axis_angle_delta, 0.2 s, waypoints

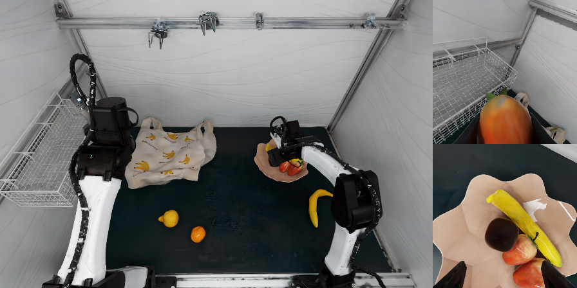R 476 -214 120, 51 2 -86, 32 -93 16, 82. L 345 385 464, 77 58 -27, 64 -72 26, 49. Camera -128 74 902, 65 -1 -76, -1 -100 1

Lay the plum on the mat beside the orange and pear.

right position: 1.7 0.1 -4.0; rotation: -0.06 -0.64 -0.76 1.5; gripper: 8.2
left position: 4.1 4.9 0.2; rotation: -0.83 -0.55 -0.09 12.2; gripper: 4.2
